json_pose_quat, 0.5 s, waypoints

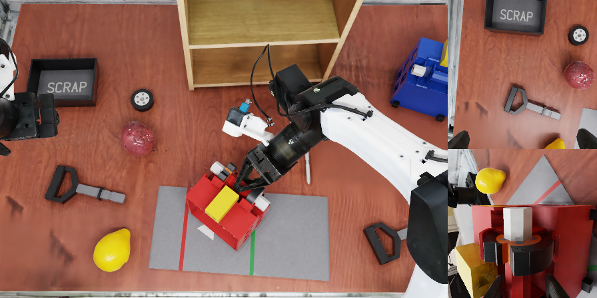R 250 -18 127, -39 66 -64, 51 -43 -75, 38. L 316 343 243, 36 5 -93, 12 -99 0, 94. Camera 22 22 855, 37 0 -93, 0 -100 0
{"right": {"position": [0.250, -0.018, 0.127], "rotation": [0.417, -0.843, -0.334, 0.064], "gripper": 0.038}, "left": {"position": [0.316, 0.343, 0.243], "rotation": [0.014, -0.980, -0.060, -0.187], "gripper": 0.094}}

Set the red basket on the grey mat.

{"right": {"position": [0.261, -0.042, 0.153], "rotation": [0.405, -0.848, -0.338, 0.053], "gripper": 0.039}}
